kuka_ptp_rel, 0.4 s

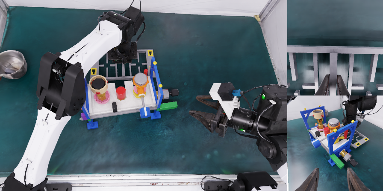R joints 5 43 27 -18 -51 -27, 218 -157 190, 46 82 -35, 86 -51 -5, 49. L joints -30 147 134 -66 -8 -32, 480 61 35, 23 3 -97, 7 -100 -1, 10. Camera -14 21 724, 44 -5 -90, -2 -100 5

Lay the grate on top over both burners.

R: GRIP(50.1)
L: PTP_REL {A1 -0.03, A2 -0.05, A3 -0.61, A4 0.39, A5 -0.11, A6 -0.01}
L: GRIP(0.0)
